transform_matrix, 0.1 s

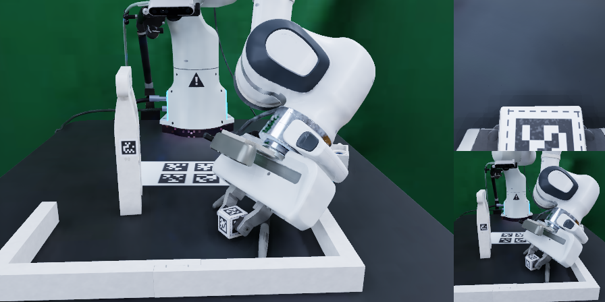R 548 36 24, 30 -64 -71, -91 -42 0, 29. Camera 1059 -27 279, -95 9 -30, 10 100 1
matrix: 0.291 -0.909 0.297 0.548 -0.644 -0.416 -0.642 0.036 0.707 -0.005 -0.707 0.024; gripper: 0.029

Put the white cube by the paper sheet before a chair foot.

matrix: 0.291 -0.910 0.296 0.548 -0.642 -0.415 -0.645 0.036 0.709 -0.002 -0.705 0.028; gripper: 0.024
